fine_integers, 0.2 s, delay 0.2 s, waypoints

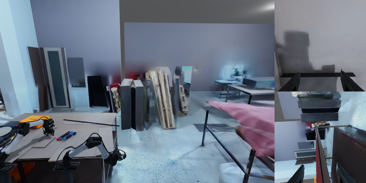R 215 -777 4, 99 -7 -11, -11 4 -99, 54. L 540 175 34, 25 -2 -97, -6 -100 1, 69. Camera -1054 -956 1041, 97 -4 -24, -4 -100 0
21532,-77665,441,-12273,13613,-11867,5366,53997,17491,3370,31012,-894,3878,6950

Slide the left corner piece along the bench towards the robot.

21551,-77591,436,-12197,13633,-11791,5314,53698,17618,2859,31109,-889,3692,6982
